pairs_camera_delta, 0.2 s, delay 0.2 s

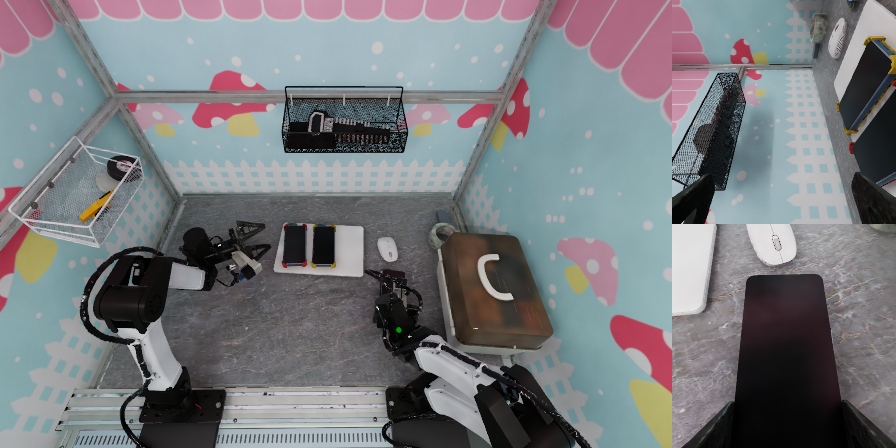R 173 246 891, 10 -14 99, 99 11 -8, 75. L -215 40 892, 91 -32 27, -1 64 77, 100. Camera 896, 1 -63 -78

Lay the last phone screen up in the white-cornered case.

R: position x=+0 y=+5 z=+7 rotation rx=-0.3 ry=+0.2 rz=-0.1 grip=-15 | L: position x=+0 y=+0 z=+0 rotation rx=+0.1 ry=+0.0 rz=+0.0 grip=+1
